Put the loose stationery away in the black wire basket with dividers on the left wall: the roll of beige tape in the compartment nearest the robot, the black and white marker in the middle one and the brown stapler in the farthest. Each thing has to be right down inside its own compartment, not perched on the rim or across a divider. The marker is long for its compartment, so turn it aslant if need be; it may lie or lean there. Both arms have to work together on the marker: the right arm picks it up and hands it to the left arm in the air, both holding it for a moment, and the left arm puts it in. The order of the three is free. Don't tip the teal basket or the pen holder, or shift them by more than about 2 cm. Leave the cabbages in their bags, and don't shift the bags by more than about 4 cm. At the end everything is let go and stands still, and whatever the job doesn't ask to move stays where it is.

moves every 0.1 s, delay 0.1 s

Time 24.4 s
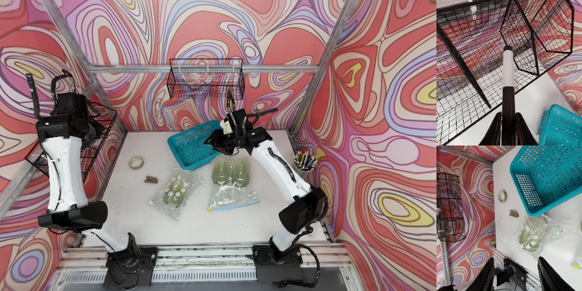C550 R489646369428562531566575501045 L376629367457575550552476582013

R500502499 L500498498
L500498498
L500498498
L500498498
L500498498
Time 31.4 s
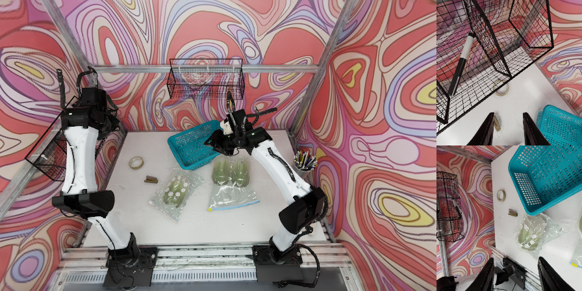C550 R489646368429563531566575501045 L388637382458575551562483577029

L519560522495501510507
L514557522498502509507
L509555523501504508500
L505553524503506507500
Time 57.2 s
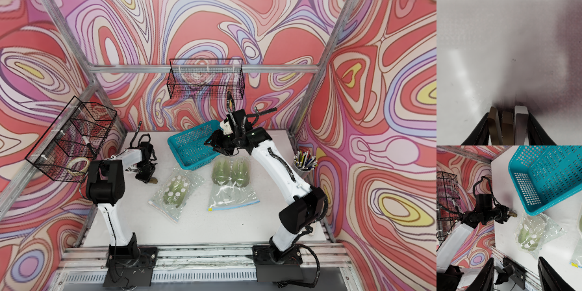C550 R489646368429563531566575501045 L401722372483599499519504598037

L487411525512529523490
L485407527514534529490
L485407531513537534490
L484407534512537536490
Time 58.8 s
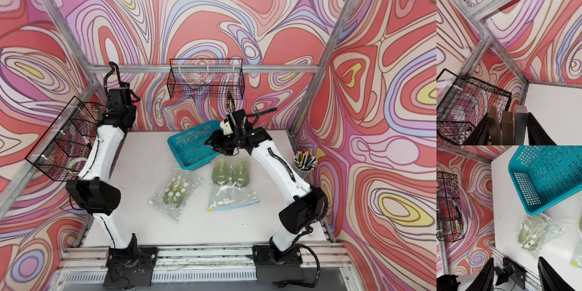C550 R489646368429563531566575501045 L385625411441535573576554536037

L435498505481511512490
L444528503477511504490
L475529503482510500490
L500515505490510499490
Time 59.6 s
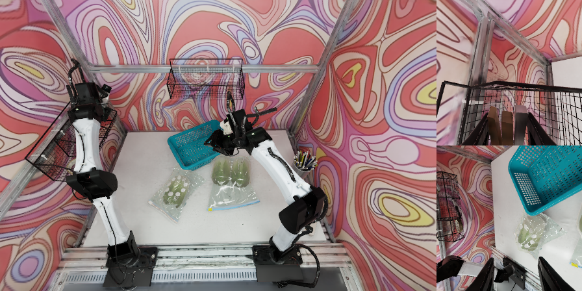C550 R489646368429563531566575501045 L358633412444551565573568509037

L508472502509502502490
L508473502509502502490
L508473502509502502490
L508473503509502502490
L508473503509502502490
L508473503509502502490
L507474503509502502490
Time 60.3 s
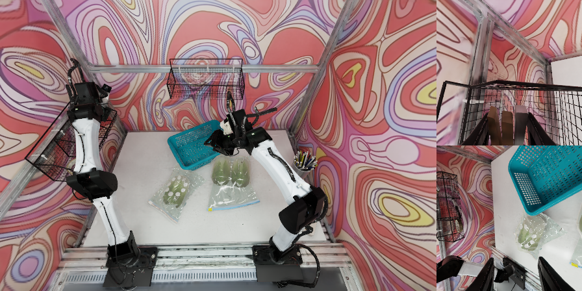C550 R489646368429563531566575501045 L358632411444551565572568508037

L507475503509502502490
L507475503509502502490
L507475503509502502490
L507474503509502502490
L507474503509502502490
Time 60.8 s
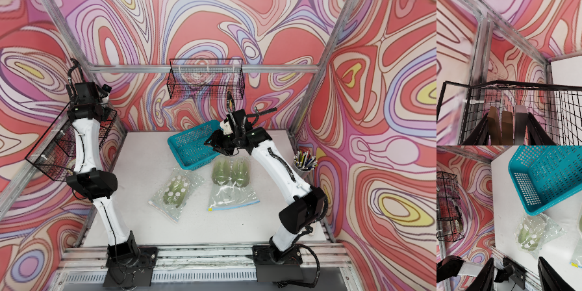C550 R489646368429563531566575501045 L359633412444551565572569508037

L506474503509502501490
L505474502509501501490
L505475502509501501490
L504482503507501501490
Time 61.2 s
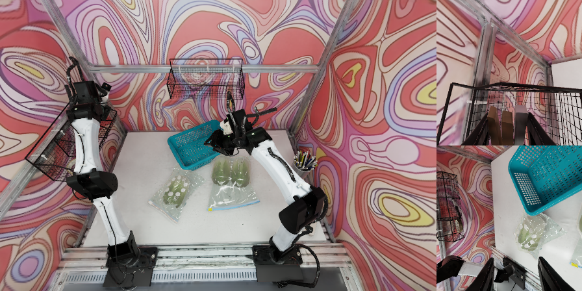C550 R489646368429563531566575501045 L359630412444549567572569509037

L504486503506501501490
L504486503506501501490
L504485503506501501490
L504479502508501501490
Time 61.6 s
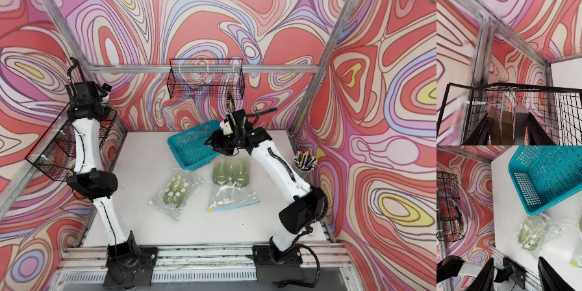C550 R489646368429563531566575501045 L359632412445551566572569508037

L504478502508501501490
L504478502508501501490
L504477502508501501490
L497489502505495503490
L490502503501490504490
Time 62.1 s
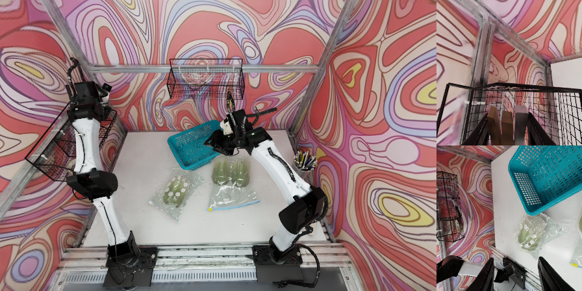C550 R489646368429563531566575501045 L359631412445550567572569509037

L484517506497490504490
L481528509494491503490
L485520507496493502490
L486515505497497501490
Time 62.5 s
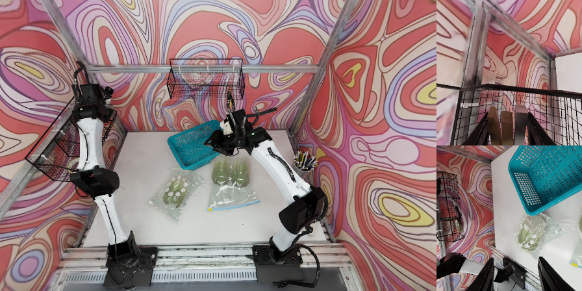C550 R489646368429563531566575501045 L356639414440553559570571508037

L487506504499499501490
L487503504500501501490
L488504505
L491507506500503499490
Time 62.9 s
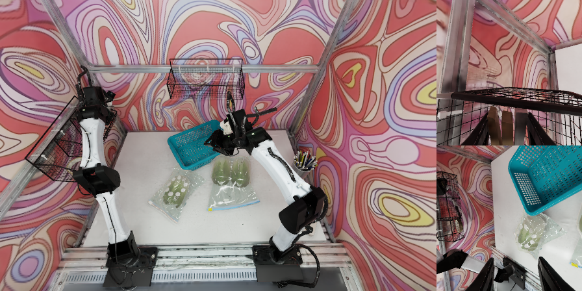C550 R489646368429563531566575501045 L353645414439556556570571504037

L494506508501503499490
L495500508502503500490
L496500508502503500490
L496501508502503500490
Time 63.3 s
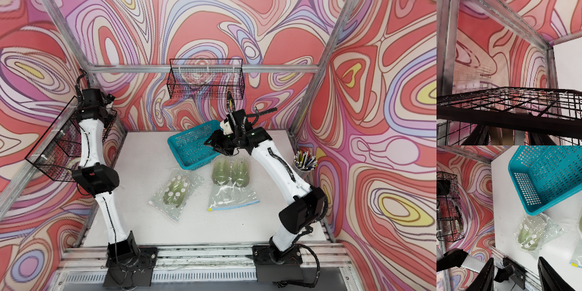C550 R489646368429563531566575501045 L351649415441559555571570500037

L496502508502503499490
L496503508502503499490
L497501508502502499490
L498499507
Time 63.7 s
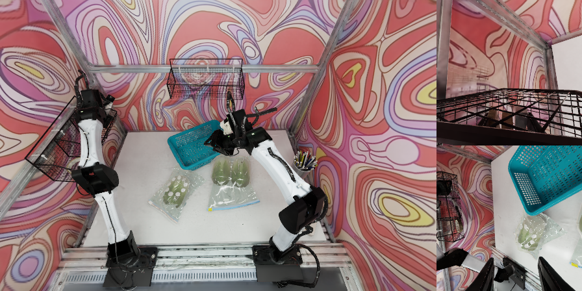C550 R489646368429563531566575501045 L350650415443561555572570498037

L499497506
L499496503
L500495503
L500495503
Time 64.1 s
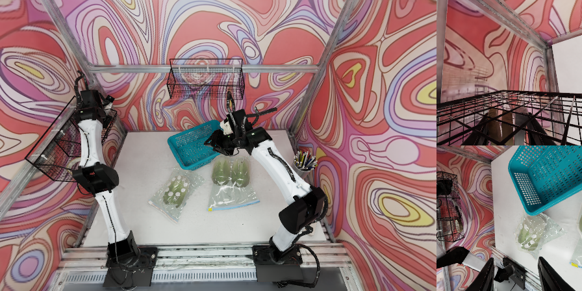C550 R489646368429563531566575501045 L349651416443561555572569498037

L500495503
L500495503
L500495503
L500495503
L499495503
L499495503
L499495503
L499495503
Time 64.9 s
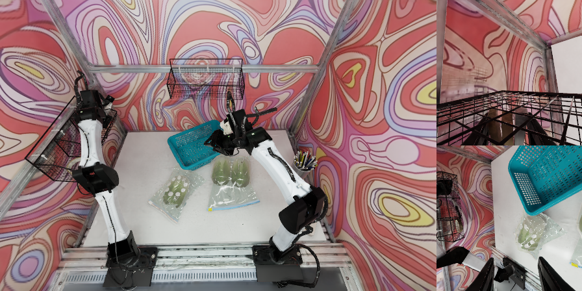C550 R489646368429563531566575501045 L349651416444561556573569497037

L499495502
L499495502
L499495502
L499495502
L499495502
L499495502
L499495502
L499495502
L499495502
L499495502
L499495502
L499495502502500501514
L499495502502500501511
L499495502502500501510
L499495502
L499496501
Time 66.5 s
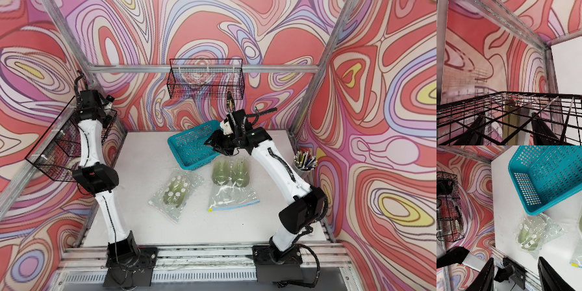C550 R489646368429563531566575501045 L349651416444561556572569497048

L499496501
L499498501
hold
L502489498503497502500
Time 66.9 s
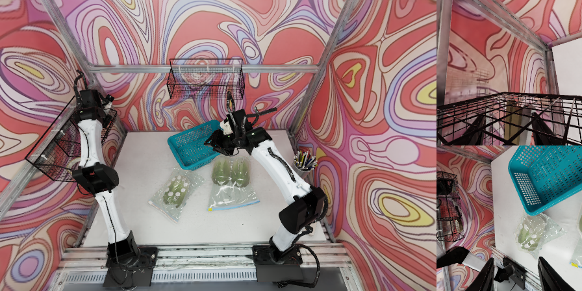C550 R489646368429563531566575501045 L349650417444560557572569498048

L504479496506495504500
L508464492509492506500
L513449486513489507500
L525427478519488508500
L533411471523487509500
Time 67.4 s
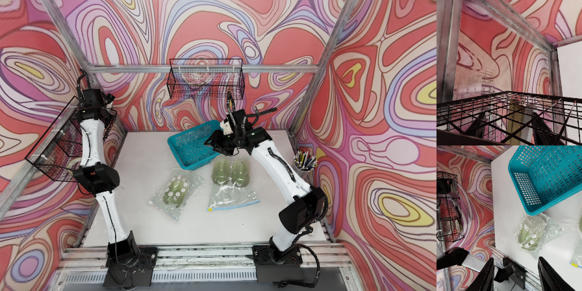C550 R489646368429563531566575501045 L352645416438555556568573505048

L547413465522496506500
L557422463521504504500
L564448460514514501500
L567462463512520500500
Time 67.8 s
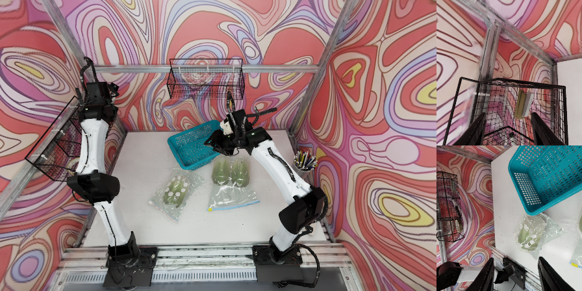C550 R489646368429563531566575501045 L368627408437543564565575514048

L545474477509516500500
L524481490508510500500
L507487500506504501500
L502496501503501500500
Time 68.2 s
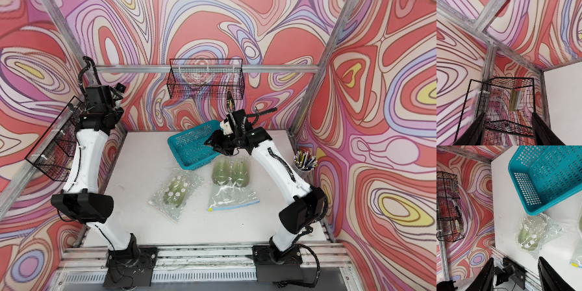C550 R489646368429563531566575501045 L382620401448538576567574509048

L501495498
L501493498
L501493498
L501494498
L501493497
L501494497
L501494497
L501494497
L501494497
L501494497
L501494497
L501494497
L501494497
L501495497
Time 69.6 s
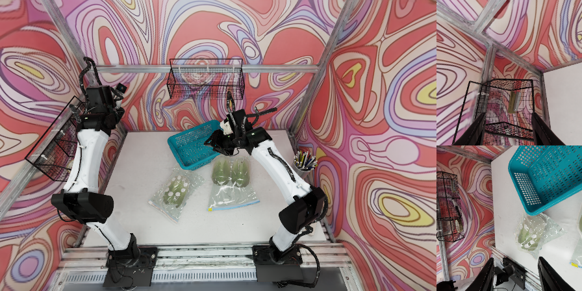C550 R489646368429563531566575501045 L382620401448538576567574509048

L501495497
L501495497
L501494496
L501494496
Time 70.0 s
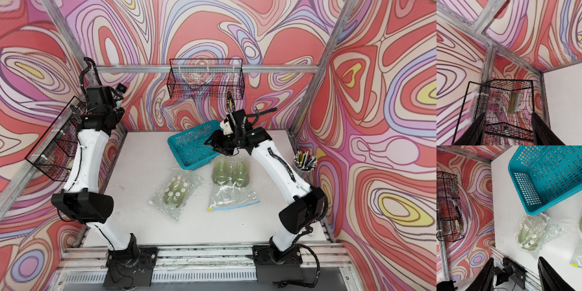C550 R489646368429563531566575501045 L382620401448538577567574509048

L501494496
L501494496
L501494496
L501494496
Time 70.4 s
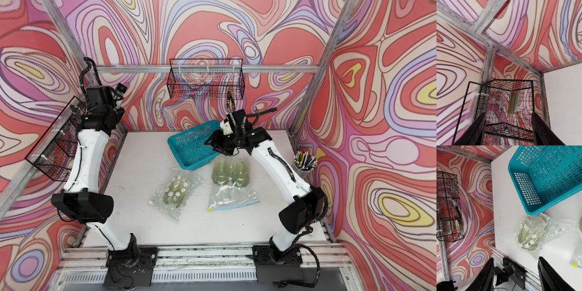C550 R489646368429563531566575501045 L382620401448538577567574509048

L501494496
L501494496
L501494496
L501494496
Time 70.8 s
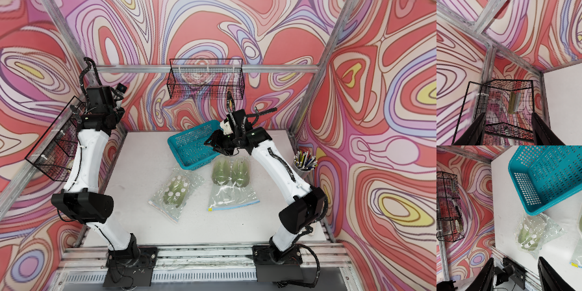C550 R489646368429563531566575501045 L382620401448538577567574509048

L501495497
L501495497
L501496497
L501496497
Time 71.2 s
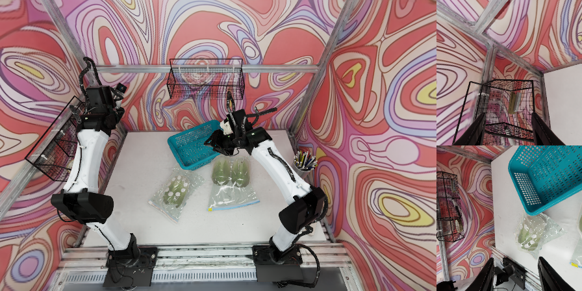C550 R489646368429563531566575501045 L382620401448537577567574510048

L501496497
done
